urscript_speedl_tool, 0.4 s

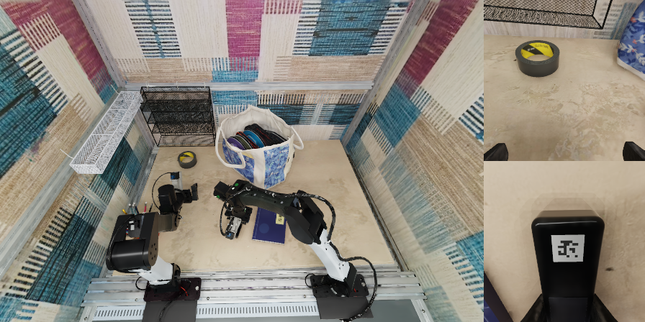R -15 856 388, 1 100 1, -95 0 32, 36. L -263 790 527, 9 39 91, 99 -12 -5, 97. Camera 879, 0 76 65, 100 0 0

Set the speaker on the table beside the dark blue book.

speedl(in_tool([-0.002, 0.001, -0.002, 0.01, 0.00, -0.01]), a=5) # right
rq_move(76) # right
speedl(in_tool([0.000, 0.000, 0.000, 0.00, 0.00, 0.00]), a=5) # left
rq_move(1) # left
